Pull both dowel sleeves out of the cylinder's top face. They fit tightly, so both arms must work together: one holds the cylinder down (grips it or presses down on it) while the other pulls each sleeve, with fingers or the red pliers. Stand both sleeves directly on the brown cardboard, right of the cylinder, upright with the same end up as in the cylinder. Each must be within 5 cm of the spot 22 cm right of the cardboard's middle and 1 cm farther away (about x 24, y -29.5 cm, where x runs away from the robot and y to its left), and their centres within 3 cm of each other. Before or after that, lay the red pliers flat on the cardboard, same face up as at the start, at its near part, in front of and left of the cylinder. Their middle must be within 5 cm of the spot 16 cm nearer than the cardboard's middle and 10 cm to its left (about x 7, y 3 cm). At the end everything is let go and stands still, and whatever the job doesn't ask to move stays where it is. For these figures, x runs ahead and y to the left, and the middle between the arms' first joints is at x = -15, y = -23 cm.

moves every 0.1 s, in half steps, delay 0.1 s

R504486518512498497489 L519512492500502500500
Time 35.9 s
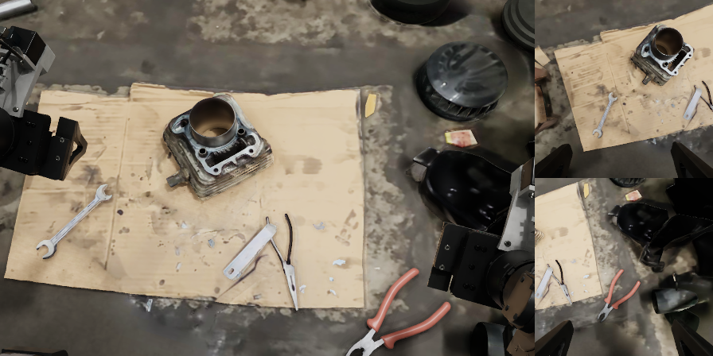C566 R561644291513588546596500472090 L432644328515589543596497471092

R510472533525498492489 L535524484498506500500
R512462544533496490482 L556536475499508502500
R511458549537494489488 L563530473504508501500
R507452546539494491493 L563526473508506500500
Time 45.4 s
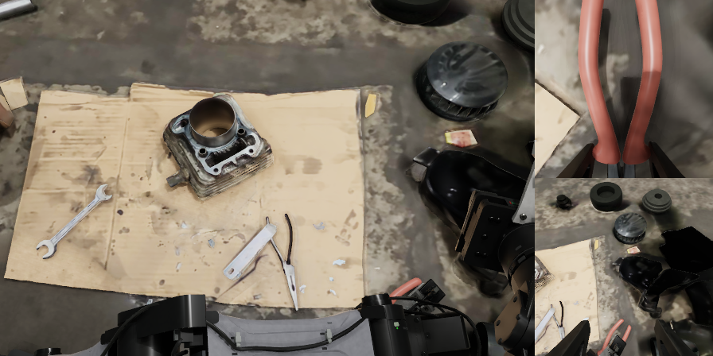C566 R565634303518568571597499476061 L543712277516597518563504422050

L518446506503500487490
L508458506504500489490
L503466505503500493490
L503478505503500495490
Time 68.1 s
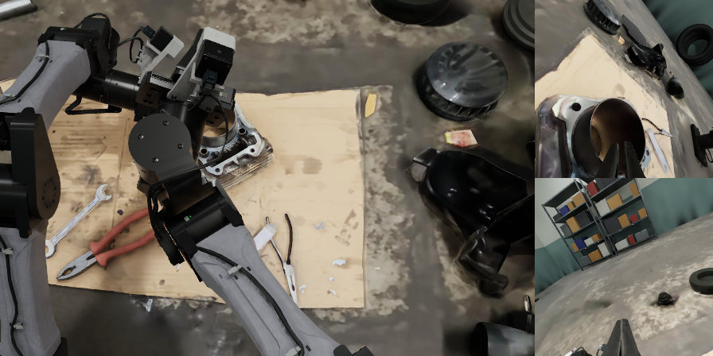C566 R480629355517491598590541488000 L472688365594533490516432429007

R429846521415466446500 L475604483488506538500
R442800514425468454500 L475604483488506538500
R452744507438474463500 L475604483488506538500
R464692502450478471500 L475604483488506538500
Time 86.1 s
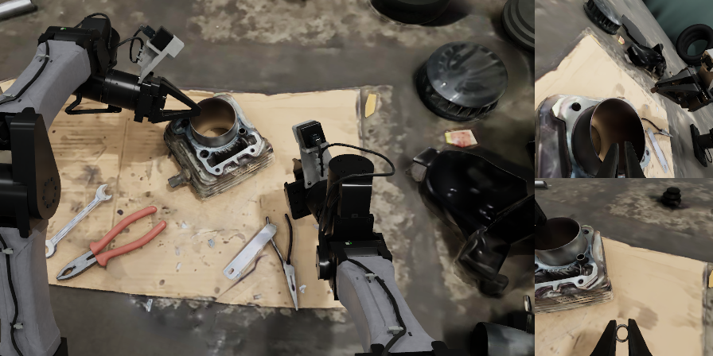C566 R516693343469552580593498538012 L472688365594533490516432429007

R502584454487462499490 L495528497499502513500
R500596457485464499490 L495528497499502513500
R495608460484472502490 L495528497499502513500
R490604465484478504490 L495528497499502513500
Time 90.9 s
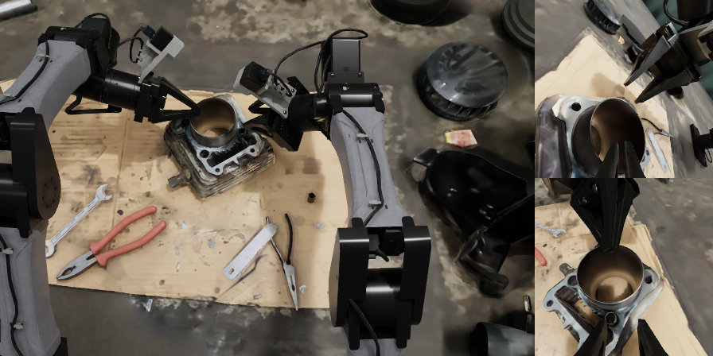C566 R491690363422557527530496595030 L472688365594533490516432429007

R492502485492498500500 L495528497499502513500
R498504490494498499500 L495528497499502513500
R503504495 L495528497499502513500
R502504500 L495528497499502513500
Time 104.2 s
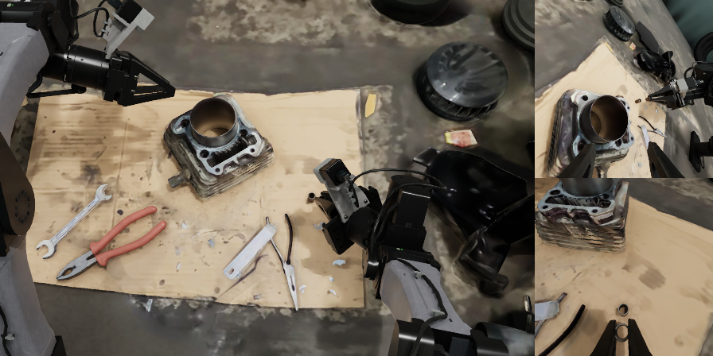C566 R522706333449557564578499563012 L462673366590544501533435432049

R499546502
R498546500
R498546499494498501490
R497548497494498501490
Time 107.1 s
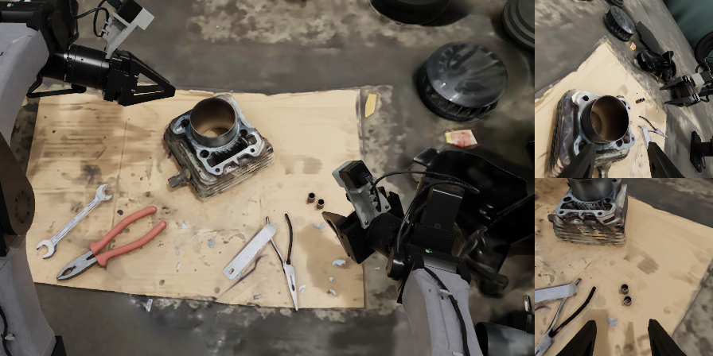C566 R528695326449560562578502562049 L462673366590544501533435431049

R499474502506498501500
R498490500
hold
R501504498
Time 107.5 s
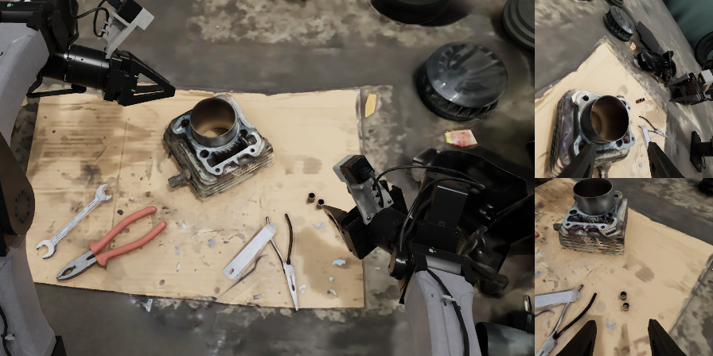C566 R527691327448558563578500563049 L462673366590544501533435431049

hold
hold
hold
hold
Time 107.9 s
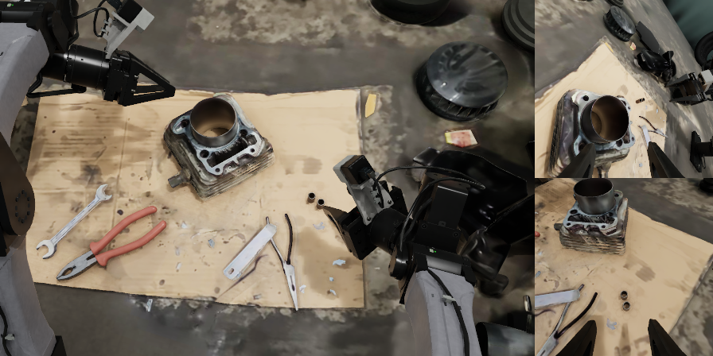C566 R528691327448558563578501563049 L462673366590544501533435431049

hold
hold
hold
hold
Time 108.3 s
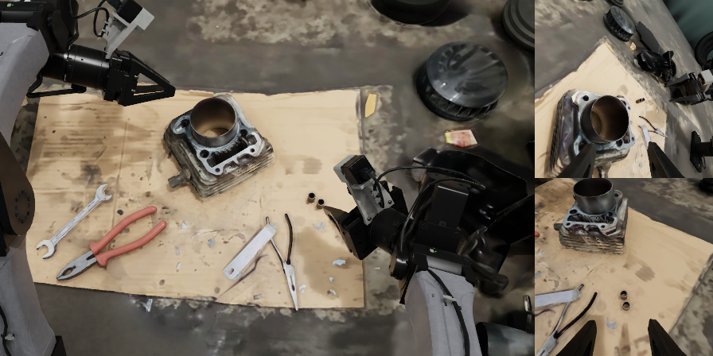C566 R528691327448558563578501563049 L462673366590544501533435431049

hold
hold
hold
hold
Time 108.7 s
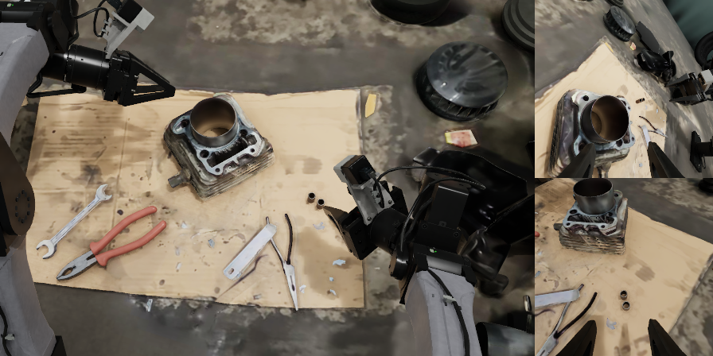C566 R528691327448558563578501563049 L462673366590544501533435431049

done
